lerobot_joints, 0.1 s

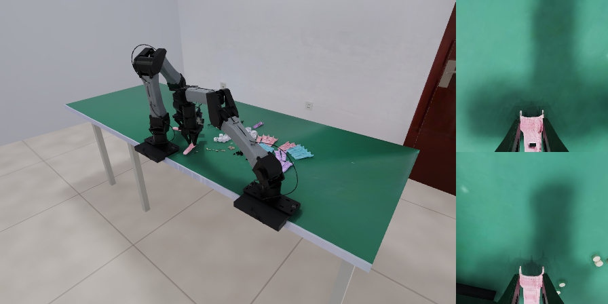R joints 80 154 146 -82 0 59, 92 190 27, 1 0 -100, 35 -94 0, 24. L joints 21 84 39 -47 8 90, 195 357 20, 2 -15 -99, -93 -36 3, 24. Camera -632 -665 618, 65 57 -50, 65 -76 -1
{"right_j1.pos": 79.6, "right_j2.pos": 153.9, "right_j3.pos": 145.6, "right_j4.pos": -81.9, "right_j5.pos": 0.2, "right_j6.pos": 59.4, "right_grip.pos": 26, "left_j1.pos": 20.9, "left_j2.pos": 83.8, "left_j3.pos": 38.8, "left_j4.pos": -46.9, "left_j5.pos": 8.2, "left_j6.pos": 89.7, "left_grip.pos": 26}

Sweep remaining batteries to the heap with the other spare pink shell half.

{"right_j1.pos": 79.5, "right_j2.pos": 152.7, "right_j3.pos": 142.3, "right_j4.pos": -79.3, "right_j5.pos": 0.1, "right_j6.pos": 60.1, "right_grip.pos": 14, "left_j1.pos": 20.7, "left_j2.pos": 83.4, "left_j3.pos": 38.5, "left_j4.pos": -46.5, "left_j5.pos": 9.6, "left_j6.pos": 89.6, "left_grip.pos": 15}
